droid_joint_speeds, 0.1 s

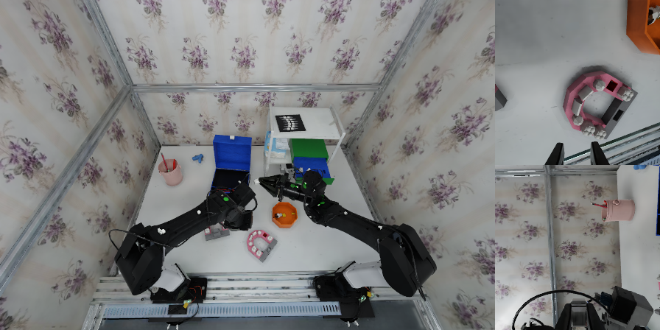R joints 30 81 44 32 -35 89, 311 -6 261, 41 91 -7, -5 -5 -100, 13. L joints -46 85 63 -52 9 -42, 194 60 117, 8 -31 -95, -12 -95 30, 22. Camera -119 65 882, 63 -2 -77, -1 -100 1

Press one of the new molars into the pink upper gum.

[0.00, 0.00, 0.01, -0.04, 0.02, -0.02, 0.92, 0.43, -0.60, -0.54, 0.74, 0.55, -0.51, 0.70]
